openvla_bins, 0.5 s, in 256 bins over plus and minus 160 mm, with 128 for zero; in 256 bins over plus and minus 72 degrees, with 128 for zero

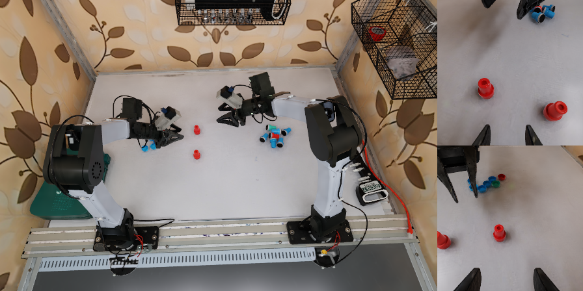R 8 -114 920, -87 16 47, 11 -86 50, 51. L -143 -43 914, 82 4 57, 33 78 -54, 33. Camera 831, -1 -52 -85

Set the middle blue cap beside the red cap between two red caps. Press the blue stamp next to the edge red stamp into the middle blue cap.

218 143 124 121 198 83 126 76 157 109 127 83 61 82
